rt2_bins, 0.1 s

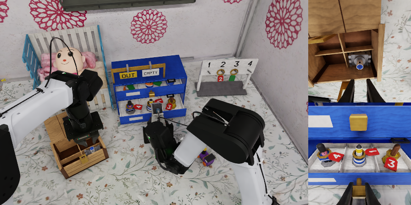R 399 -93 41, 95 -1 -30, -1 -100 0, 20. L 309 130 102, -2 0 -100, 25 -97 -1, 21. Camera -119 2 745, 65 -12 -76, -18 -98 0

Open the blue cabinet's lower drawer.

0 120 128 128 128 128 128 231 128 128 128 128 128 128 197
